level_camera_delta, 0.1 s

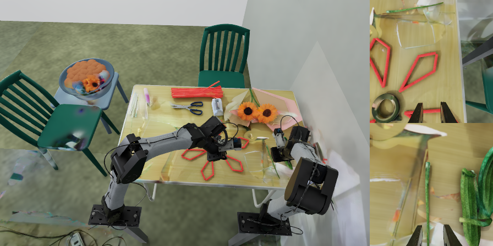R 429 928 461, 2 93 37, 99 -7 11, 25. L 166 846 417, 61 79 -3, -5 0 -100, 21. Camera 985, 0 82 57, 100 1 0

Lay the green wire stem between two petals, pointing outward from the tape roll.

R499503499499499500499 L458478506500483502501
